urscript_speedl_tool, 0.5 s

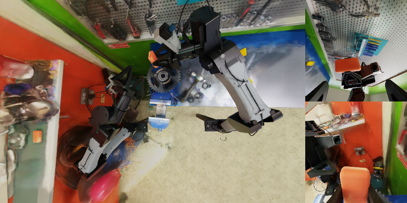R -71 415 181, -97 23 -9, -3 26 97, 35. L -142 392 118, 44 7 90, -17 -97 16, 91. Camera 826, -20 98 4, 98 20 0

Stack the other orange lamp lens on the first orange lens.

speedl(in_tool([0.013, 0.001, 0.017, 0.05, 0.01, -0.05]), a=5) # right
rq_move(195) # right
speedl(in_tool([-0.016, -0.005, 0.006, 0.00, -0.04, -0.03]), a=5) # left
rq_move(1) # left
